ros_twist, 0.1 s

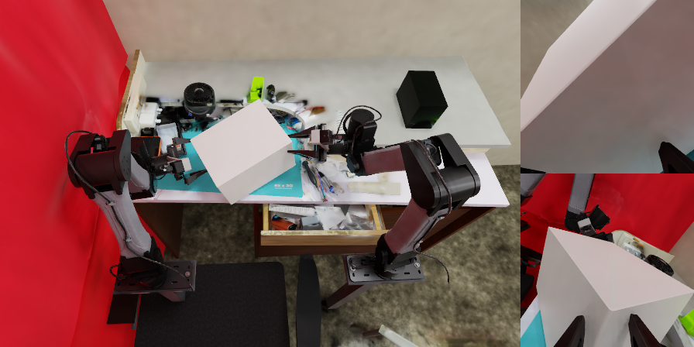R 302 -69 170, 7 100 -4, 90 -4 44, 38. L 329 195 85, 31 -95 -7, -71 -19 -67, 92. Camera -191 45 861, 50 -3 -86, -4 -100 1

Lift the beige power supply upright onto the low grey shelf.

right_twist: {linear: {x: -0.021, y: 0.078, z: 0.062}, angular: {x: -0.13, y: -0.14, z: 0.15}}
right_gripper: {position: 0.037}
left_twist: {linear: {x: -0.029, y: 0.025, z: 0.040}, angular: {x: 0.03, y: 0.13, z: 0.05}}
left_gripper: {position: 0.091}
